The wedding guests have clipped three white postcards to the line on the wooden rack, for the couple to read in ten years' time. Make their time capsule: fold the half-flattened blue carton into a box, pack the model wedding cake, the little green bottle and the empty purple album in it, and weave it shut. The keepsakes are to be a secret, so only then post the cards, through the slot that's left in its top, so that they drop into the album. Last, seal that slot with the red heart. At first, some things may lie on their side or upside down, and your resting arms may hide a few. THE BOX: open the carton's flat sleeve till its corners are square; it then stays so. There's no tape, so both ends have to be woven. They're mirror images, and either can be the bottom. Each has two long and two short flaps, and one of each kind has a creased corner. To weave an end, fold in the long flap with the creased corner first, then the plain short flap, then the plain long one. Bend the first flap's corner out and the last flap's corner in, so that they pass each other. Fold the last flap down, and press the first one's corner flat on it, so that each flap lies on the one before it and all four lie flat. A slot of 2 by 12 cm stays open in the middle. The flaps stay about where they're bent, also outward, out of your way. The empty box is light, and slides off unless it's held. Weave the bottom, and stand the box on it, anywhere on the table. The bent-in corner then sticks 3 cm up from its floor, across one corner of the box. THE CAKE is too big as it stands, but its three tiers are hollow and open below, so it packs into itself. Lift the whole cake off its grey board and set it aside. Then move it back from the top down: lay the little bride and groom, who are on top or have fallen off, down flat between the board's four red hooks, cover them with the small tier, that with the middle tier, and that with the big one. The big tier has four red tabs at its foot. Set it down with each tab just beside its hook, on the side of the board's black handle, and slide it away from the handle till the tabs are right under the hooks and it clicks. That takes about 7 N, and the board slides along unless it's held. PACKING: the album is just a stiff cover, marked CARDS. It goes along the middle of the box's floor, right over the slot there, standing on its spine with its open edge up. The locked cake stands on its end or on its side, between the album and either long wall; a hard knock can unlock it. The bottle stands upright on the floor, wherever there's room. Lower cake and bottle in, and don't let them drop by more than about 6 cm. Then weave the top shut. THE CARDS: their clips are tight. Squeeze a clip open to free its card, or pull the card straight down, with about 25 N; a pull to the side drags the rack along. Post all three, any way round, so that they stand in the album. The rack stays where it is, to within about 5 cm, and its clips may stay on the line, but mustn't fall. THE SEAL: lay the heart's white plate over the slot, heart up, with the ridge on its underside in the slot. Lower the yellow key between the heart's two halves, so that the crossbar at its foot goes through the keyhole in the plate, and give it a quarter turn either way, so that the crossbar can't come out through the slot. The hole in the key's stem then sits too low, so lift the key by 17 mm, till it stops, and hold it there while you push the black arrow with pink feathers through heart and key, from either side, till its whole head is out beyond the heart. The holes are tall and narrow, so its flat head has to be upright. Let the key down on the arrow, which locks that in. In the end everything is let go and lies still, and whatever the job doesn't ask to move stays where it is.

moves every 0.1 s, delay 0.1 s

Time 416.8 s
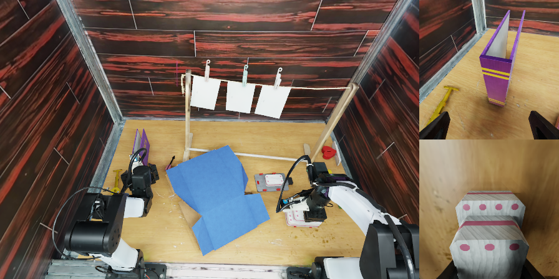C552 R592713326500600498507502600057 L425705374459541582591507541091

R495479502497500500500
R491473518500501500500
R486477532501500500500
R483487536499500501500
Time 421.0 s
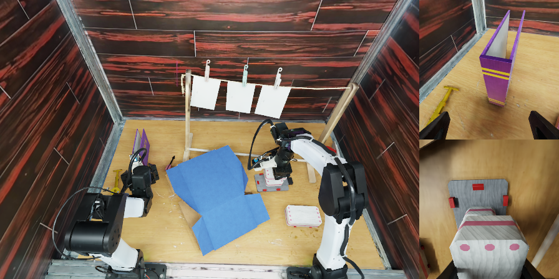C552 R569710369498600501499499600057 L425705374459541582591507541091

R503514490496500497500
R505512492497500497500
R504509493498500497500
R504508494498500497500
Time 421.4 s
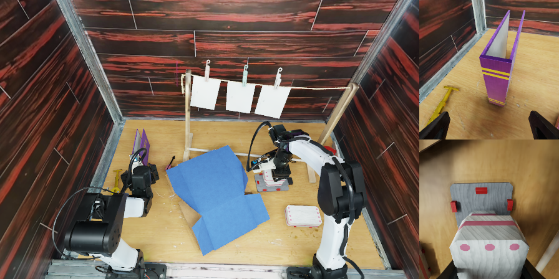C552 R569712368498600499499501600057 L425705374459541582591507541091

R504507495498500497500
R504507495498500497500
R504506495498500497500
R504506495
R503504496
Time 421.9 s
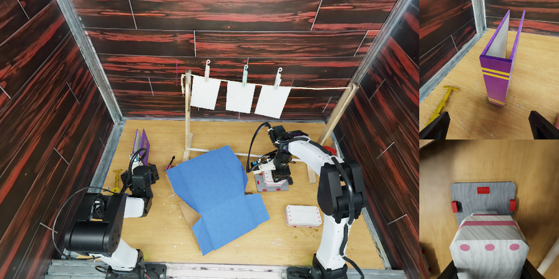C552 R570713367500600498499502600057 L425705374459541582591507541091

R502502498
hold
hold
hold
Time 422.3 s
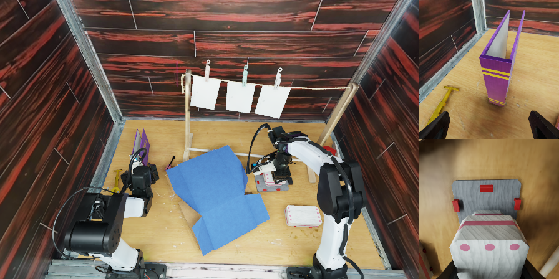C552 R570713367501600498499502600057 L425705374459541582591507541091

R500503500
R500506500
R500506500
R500507500
R499507501
R499506502
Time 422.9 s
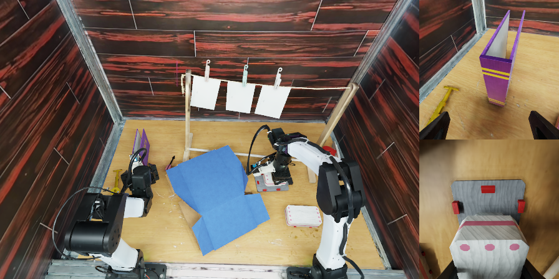C552 R570716366501600497499503600057 L425705374459541582591507541091

R499507502501499501500
R499508502501497501500
R499506501
R499507501501497501500
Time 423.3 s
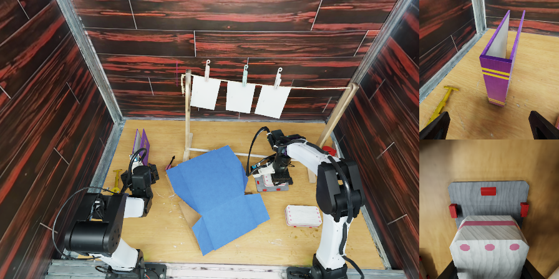C552 R570718366501600497499503600057 L425705374459541582591507541091

R500507501501496501500
R500506501501496501500
R499506502501497501500
R499507502
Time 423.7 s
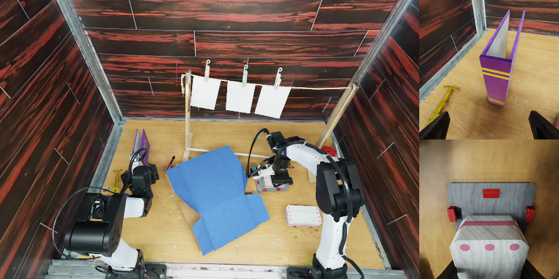C552 R570720366501600497497503600057 L425705374459541582591507541091

R499506502
R499504501
R499502502
R499502502
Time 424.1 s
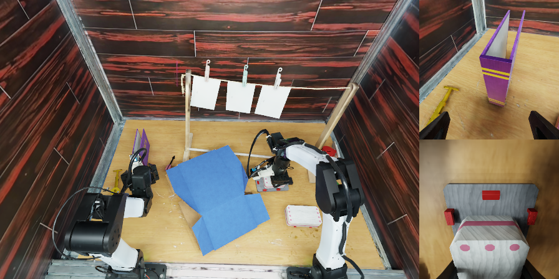C552 R570721366501600497497503600057 L425705374459541582591507541091

R499502502500500501500
R499502502
R499502502
R499502502
R500502501
R500500500
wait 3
R499500501500500500522
R499500501500500500522
R500498501501500500513
R501495500
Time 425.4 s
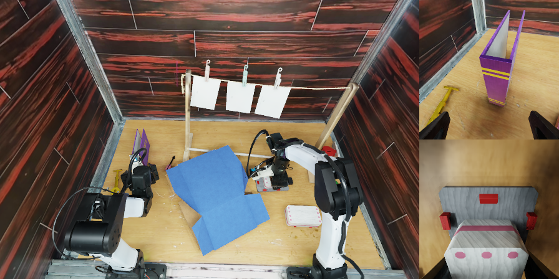C552 R570722366501600497496503600078 L425705374459541582591507541091

R501495500
R501495500
R502495500
R502495500
R501495500
R501495500
R501495500
R503486493498500499500
R504478486494500498500
R505467486496501499500
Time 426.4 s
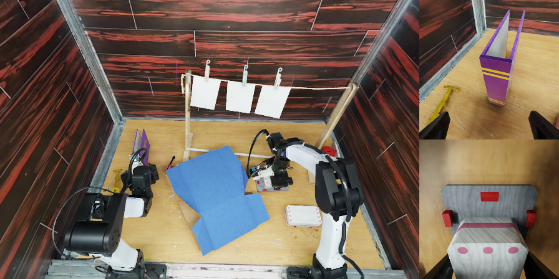C552 R571720365502600496496504600078 L425705374459541582591507541091

R505459491500501500500
R511462486504502501500
R516468479506502502500
R521482468503503501511
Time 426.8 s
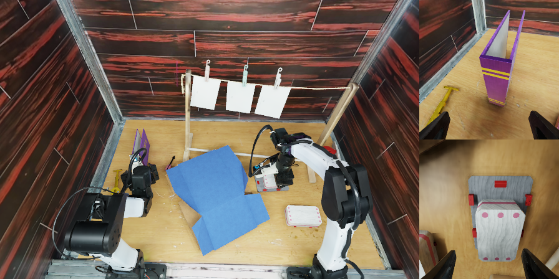C552 R573708361501600500497500600078 L425705374459541582591507541091

R523494463500503500511
R521501465498502500505
R516503474
R516501475
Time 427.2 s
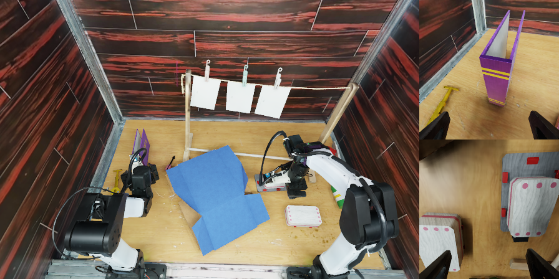C552 R580705348502600498501502600089 L425705374459541582591507541091

R517500472500501501500
R518500467
R515499473
R513503478500501501500
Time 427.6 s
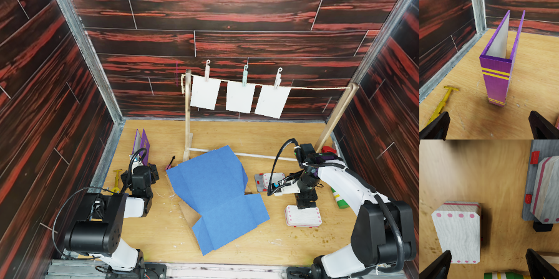C552 R586704338502600499503501600089 L425705374459541582591507541091

R511507482500501501500
R510509484500501501500
R508507490502501501500
R505505496
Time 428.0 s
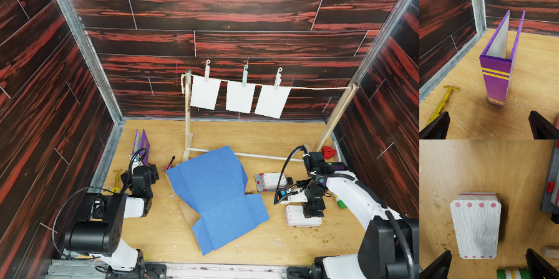C552 R590705331502600499505501600089 L425705374459541582591507541091

R503505497
R502506497500500501500
R501507496
R502507495499501501500
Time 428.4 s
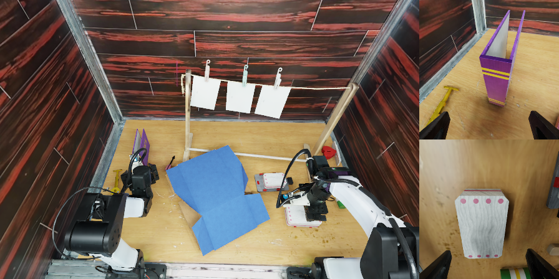C552 R591706329502600500506500600089 L425705374459541582591507541091

R502507495
R501505497
R500504500
R499503502
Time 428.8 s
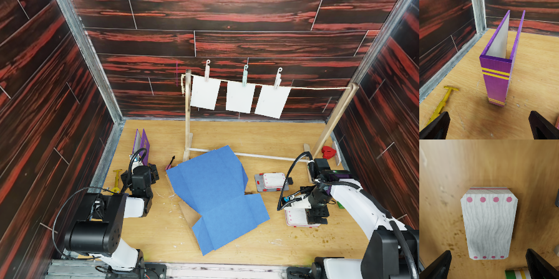C552 R592707327502600499507501600089 L425705374459541582591507541091

R499503502
R499503502
R499503502
R499503501
R499503501
R498502500
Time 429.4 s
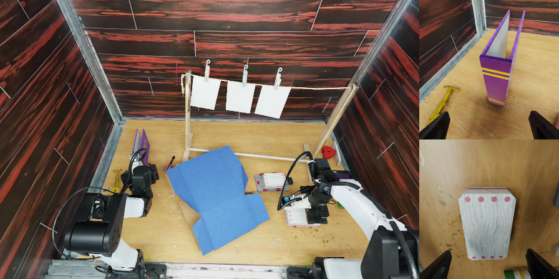C552 R592707327502600500506500600089 L425705374459541582591507541091

R498502500
R498502499
R499502499
hold
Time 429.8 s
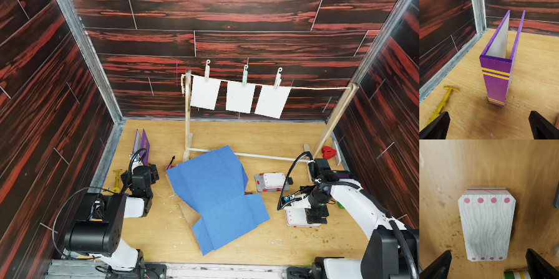C552 R592708327501600500506500600089 L425705374459541582591507541091

hold
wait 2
R500512499498501500500
R500521499
R500525499497501500500
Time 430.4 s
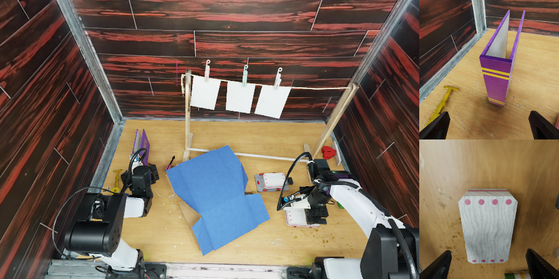C552 R592711326501600497506503600089 L425705374459541582591507541091

R500522502
R500516506
R500514506503500501500
R500511505503500501500
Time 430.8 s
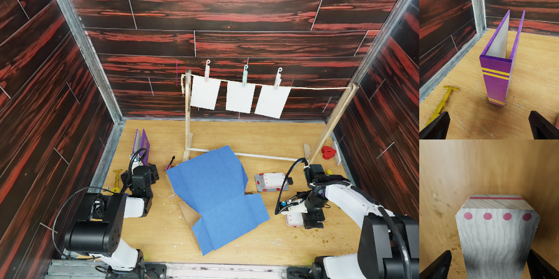C552 R591718326501600495506505600089 L425705374459541582591507541091

R500510505
R500506505
R500506504
R500506503
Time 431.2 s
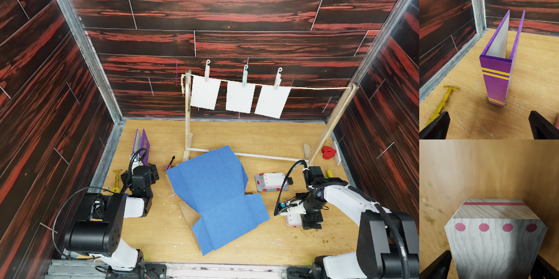C552 R591721326500600496507504600089 L425705374459541582591507541091

R501505502
R501502502
R501500502
hold
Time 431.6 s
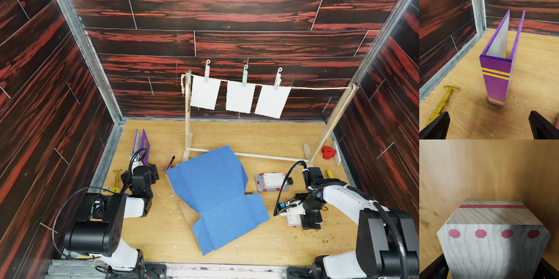C552 R592722327500600497507503600089 L425705374459541582591507541091

R500498502502500500500
R500496503
R500496503502500500493
R500496503502500500493
R500495503502500500487
R500495503502500500487
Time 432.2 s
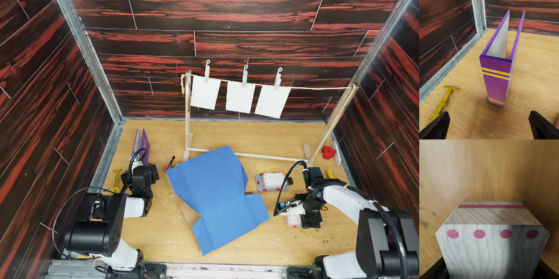C552 R592722327500600497507503600078 L425705374459541582591507541091

R500496503502500500487
R500496502502500500487
R500495502502500500487
R500496502502500500493
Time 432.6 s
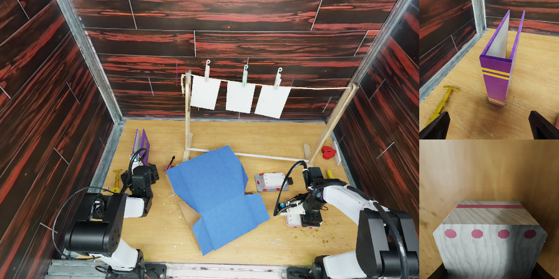C552 R592721327500600498507502600070 L425705374459541582591507541091

R500497501501500500493
R500499501500500500493
hold
hold
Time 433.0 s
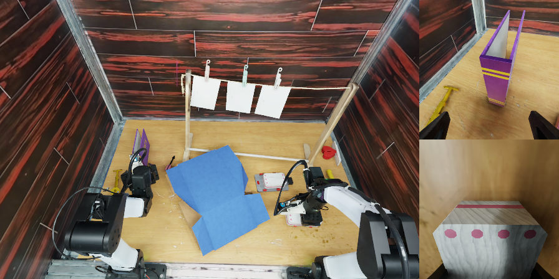C552 R592721327500600499507501600070 L425705374459541582591507541091

hold
R500493495497500500490
R500487489495500500490
R496477500496500501490
R491470511
R486470524500499502490
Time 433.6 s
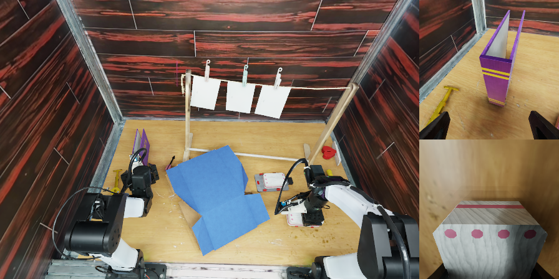C552 R591715328499600497506503600070 L425705374459541582591507541091

R483476527498498502490
R482485523495498501490
R483489525495498500490
R483489528496498500490
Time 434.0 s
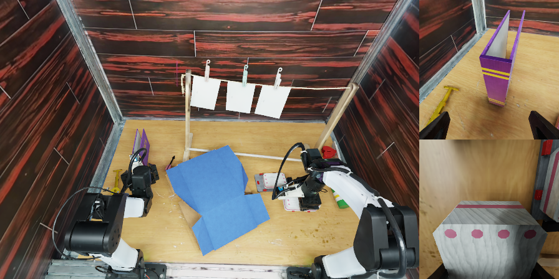C552 R586707340498600499502501600070 L425705374459541582591507541091

R483489532497498500490
R483493535497498499490
R484497534496498498490
R486501531496498497490
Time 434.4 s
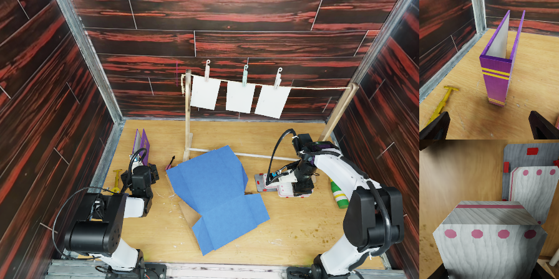C552 R581702355498600499498501600070 L425705374459541582591507541091

R490503520496499497490
R493506516497499497490
R495507513498500497490
R495509515
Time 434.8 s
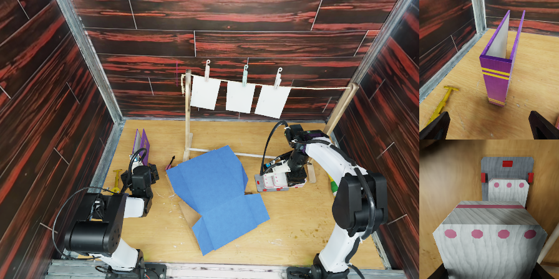C552 R578702360498600498496502600070 L425705374459541582591507541091

R496509514500500498490
R496509512
R497508511
R496508512
